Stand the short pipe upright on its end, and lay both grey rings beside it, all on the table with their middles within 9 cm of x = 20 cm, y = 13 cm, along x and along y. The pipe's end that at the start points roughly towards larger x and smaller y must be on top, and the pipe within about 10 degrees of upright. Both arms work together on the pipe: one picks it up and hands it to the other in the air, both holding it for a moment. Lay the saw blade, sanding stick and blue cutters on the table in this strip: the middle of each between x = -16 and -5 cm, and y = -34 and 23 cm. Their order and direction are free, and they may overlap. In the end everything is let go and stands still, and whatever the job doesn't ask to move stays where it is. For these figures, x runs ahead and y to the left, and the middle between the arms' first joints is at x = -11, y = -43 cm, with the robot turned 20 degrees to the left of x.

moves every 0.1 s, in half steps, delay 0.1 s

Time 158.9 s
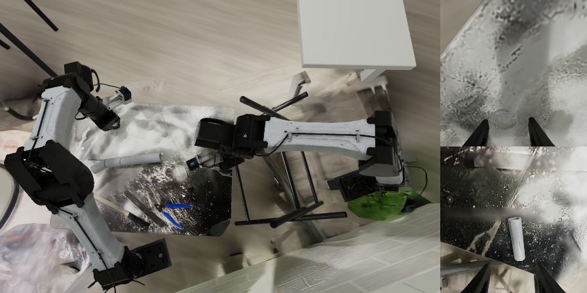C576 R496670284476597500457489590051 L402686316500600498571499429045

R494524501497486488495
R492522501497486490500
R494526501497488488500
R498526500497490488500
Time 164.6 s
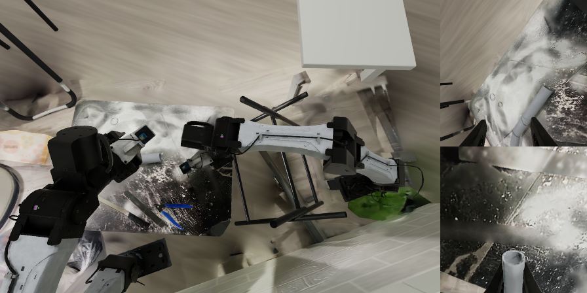C576 R491681284484599496448495585020 L441634285506578563559548435050

R496484500 L506466513518496498500
R498488498 L505464511518496498500
R498490498 L507462511518498496500
R498492498 L504464514516498496500
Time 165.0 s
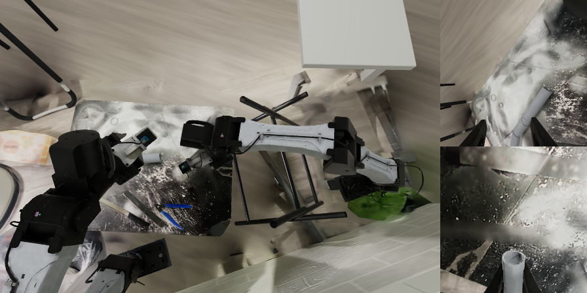C576 R490680285484599497448494585020 L442633284506576565558550436050

R498492498 L502468516516496496500
R498494498 L500472518514496496500
L502472518514496496500
L500472518514496496500
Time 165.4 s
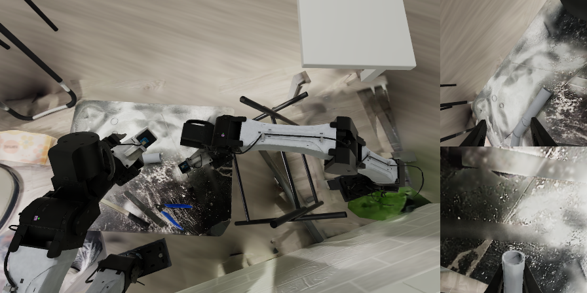C576 R490679285483598497448494585020 L442632284506575565558550436050

L500472518514496496500
L500474514512498499500
L499480510508498499500
R500504500 L501486508
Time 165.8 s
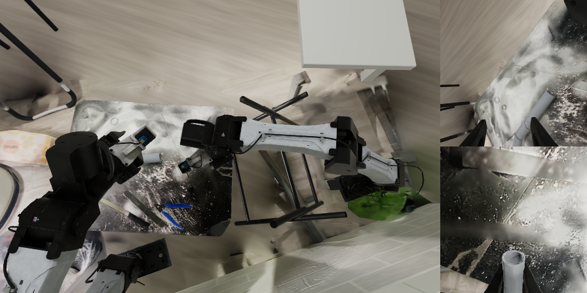C576 R490678285483598497448494585020 L442630285506573568560552439050

R502504500 L501490506
L500490504
L500492504
L500494502
